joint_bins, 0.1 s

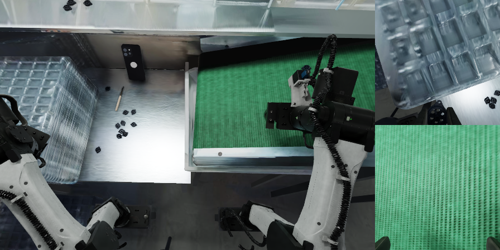R joints -14 76 98 -83 -7 -11, 276 -277 312, 49 0 -87, -1 -100 -1, 94. L joints 39 69 91 -85 -17 -29, 153 415 308, 15 50 -85, 95 -31 -2, 19. Camera 7 -5 843, 40 0 -92, 2 -100 1

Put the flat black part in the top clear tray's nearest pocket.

128 128 128 128 128 128 255 131 128 128 129 128 128 19
